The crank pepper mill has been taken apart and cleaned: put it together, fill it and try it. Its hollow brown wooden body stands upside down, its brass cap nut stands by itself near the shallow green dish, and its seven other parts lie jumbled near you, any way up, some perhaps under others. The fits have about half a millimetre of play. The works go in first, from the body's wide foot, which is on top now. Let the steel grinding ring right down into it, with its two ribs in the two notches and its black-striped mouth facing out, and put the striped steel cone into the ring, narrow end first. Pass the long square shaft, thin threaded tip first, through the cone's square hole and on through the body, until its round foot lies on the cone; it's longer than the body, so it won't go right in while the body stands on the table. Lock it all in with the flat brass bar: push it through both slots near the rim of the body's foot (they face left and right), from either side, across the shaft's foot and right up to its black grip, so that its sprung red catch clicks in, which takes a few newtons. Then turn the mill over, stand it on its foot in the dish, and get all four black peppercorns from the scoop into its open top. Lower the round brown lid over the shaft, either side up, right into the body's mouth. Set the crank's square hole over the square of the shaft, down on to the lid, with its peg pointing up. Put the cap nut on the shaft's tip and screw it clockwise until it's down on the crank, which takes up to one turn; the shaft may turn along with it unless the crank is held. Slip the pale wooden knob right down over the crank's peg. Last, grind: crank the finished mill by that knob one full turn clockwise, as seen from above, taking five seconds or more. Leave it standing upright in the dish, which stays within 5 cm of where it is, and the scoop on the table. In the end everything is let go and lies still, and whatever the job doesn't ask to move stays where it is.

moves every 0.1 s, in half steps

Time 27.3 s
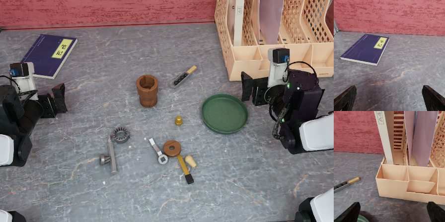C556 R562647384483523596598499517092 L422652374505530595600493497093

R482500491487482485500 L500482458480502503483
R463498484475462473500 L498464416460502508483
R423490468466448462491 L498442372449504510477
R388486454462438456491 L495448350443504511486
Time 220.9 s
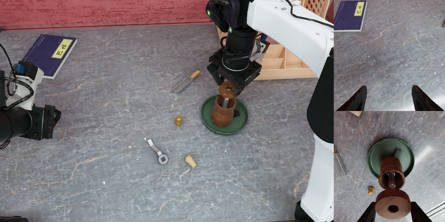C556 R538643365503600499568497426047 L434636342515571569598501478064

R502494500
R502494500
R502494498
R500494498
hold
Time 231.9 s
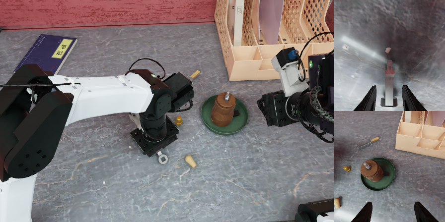C556 R559635352479571568596501529058 L495672340501600501583499556038

hold
hold
hold
L500500500500500500463
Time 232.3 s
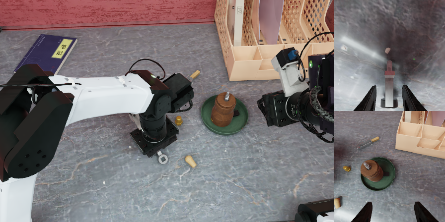C556 R559635352479571567596501529058 L495672340501600501583498556027

L500500500500500500463
L500500500500500500484
L498500498500500500492
L498500500500500500492
L498500500500500500492
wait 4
L498472498
L498444498
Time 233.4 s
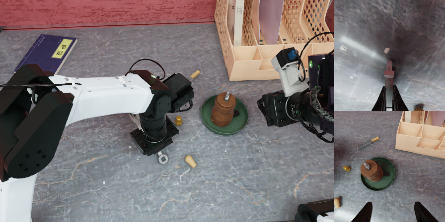C556 R559635352479571567596501529058 L495672340501600500583499556009

L500422500508506504492
L504400506518512503492
L511394517544526508492
L513398521561538513492
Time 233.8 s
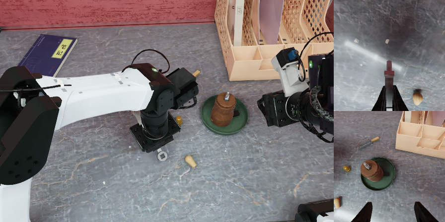C556 R559635352479571567596501529058 L496663338498600508587498548010

R492494502478508509500 L519408531575544520492
R482486501457518520500 L518420543581546522492
R458470506439524527495 L521426557585546524492
R438474497426528530495 L529424565587546522492
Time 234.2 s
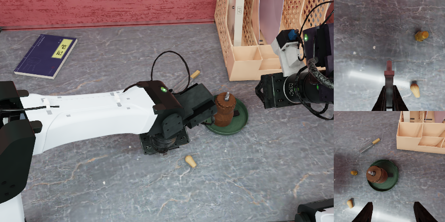C556 R555629357478579557597512521055 L499657338494591540598497521010

R419476484418528532492 L541418572589548518492
R411470476414532534495 L549412572591548516492
R407474471412534532493 L553408573593548515492
R406480465408534532500 L559404573595548513492
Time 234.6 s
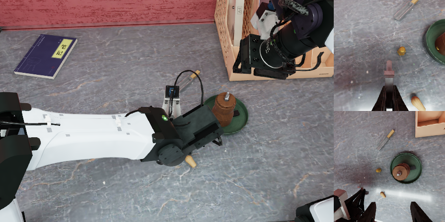C556 R540620361469589532595532502046 L504655342500572570599508492010

R410498460404534531500 L561400569596548509492
R414508456404534531500 L565394567596548507492
R426536450411530528500 L565388559598550503492
R434556449419526524500 L565382553598550499492
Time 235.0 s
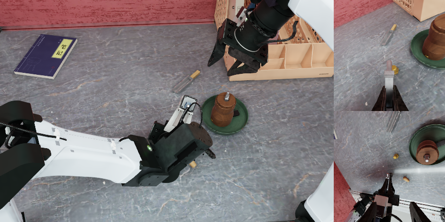C556 R527620360458591504587542474045 L508655346517546587591527468010

R456546454441518517500 L558384545600552497492
R476530467459512510500 L550394537602554501492
R489520473474506507500 L539408528582542498492
R495518478480502503500 L531410522565532491492
